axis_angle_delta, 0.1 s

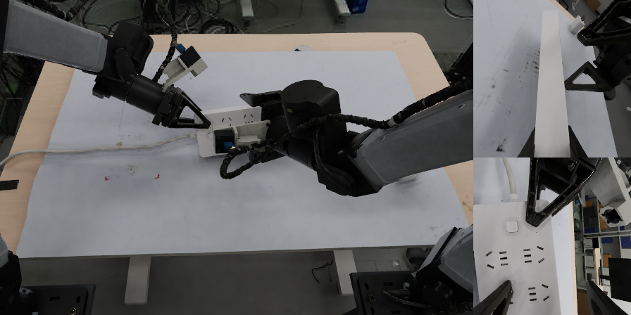R 310 -47 88, 73 53 -44, 53 -2 85, 76. L 323 34 64, -20 -87 -45, -80 -11 58, 26. Camera -83 -2 566, 54 -4 -84, -4 -100 2

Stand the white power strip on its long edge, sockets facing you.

right gripper: 7.5
left position: 0.9 -0.2 0.8; rotation: -0.36 -0.93 -0.02 4.2; gripper: 1.4
